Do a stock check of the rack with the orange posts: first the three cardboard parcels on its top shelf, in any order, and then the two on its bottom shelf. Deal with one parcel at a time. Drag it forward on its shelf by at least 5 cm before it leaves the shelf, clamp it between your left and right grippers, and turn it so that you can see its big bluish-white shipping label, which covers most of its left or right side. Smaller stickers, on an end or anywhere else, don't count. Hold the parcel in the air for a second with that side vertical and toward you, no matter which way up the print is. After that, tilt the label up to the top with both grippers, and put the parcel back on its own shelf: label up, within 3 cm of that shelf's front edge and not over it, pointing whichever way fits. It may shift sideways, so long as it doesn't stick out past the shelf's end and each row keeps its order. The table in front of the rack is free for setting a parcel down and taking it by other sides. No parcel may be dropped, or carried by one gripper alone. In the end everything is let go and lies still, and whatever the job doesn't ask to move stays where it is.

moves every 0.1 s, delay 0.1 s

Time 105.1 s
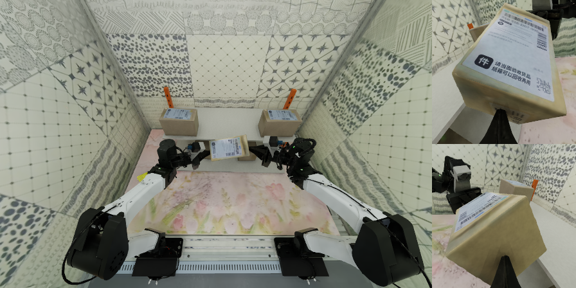C551 R534620339407504536535483592000 L496628342592512536533523409000

R487497508469505509500 L517457508484495487500
R486501511469506509500 L518458509485494487500
R486504513470507510500 L519458512487494486500
R486507516470508510500 L519457514489493485500
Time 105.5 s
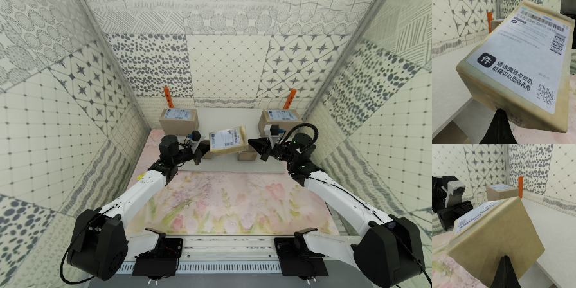C551 R534613344412503547547506588000 L496625348586516548549499413000

R486511519471509510500 L520457516492492484500
R486514521472510510500 L521454517494491484500
R487517525473511510500 L521450521497490483500
R488522527474512509500 L521446524500489482500
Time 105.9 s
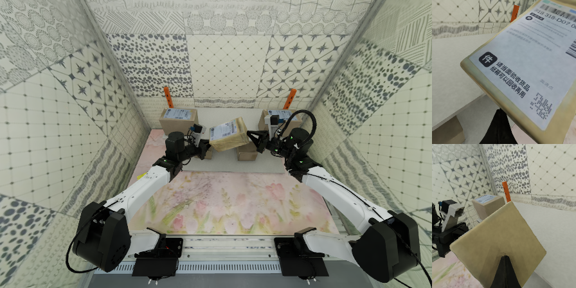C551 R532607353421501561559529576000 L498627357576523561565475429000

R488528532475514508500 L520441528505488481500
R489533535476515507500 L519437531508487480500
R486535536479515506500 L518442536510484482500
R483535536483515505500 L519446539512483483500
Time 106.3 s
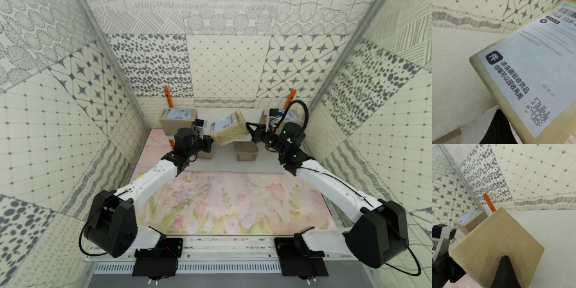C551 R533606365434501575569543559000 L499628366565526572575463445000

R481541531486512500500 L519458535514485486500
R479546524489509496500 L519469530514487488500
R477544513490503495500 L519471519513493490500
R477552504489499493500 L521479510512498493500
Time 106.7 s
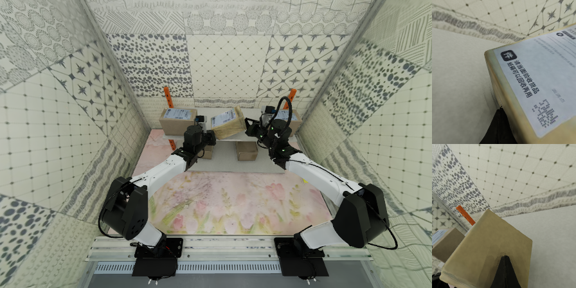C551 R534611377453505588579548539000 L498630378547523585584460464000

R477562499488496490500 L523488503510502496500
R477556496489494491500 L524488499509505497500
R479558494488493490500 L524494496506507498500
R480560493488493490500 L524500494505508500500
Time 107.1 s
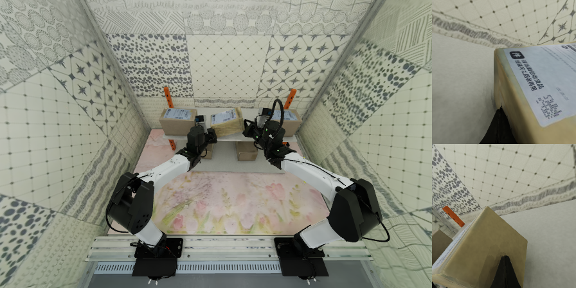C551 R535615379459508591583546533000 L497630382539519590587460471000

R487557495488495490500 L516500497504506500500
R492554497488496490500 L509500499504504500500
R491547497489495492500 L509501499503504500500
R495537497491496494500 L505501499503504500500
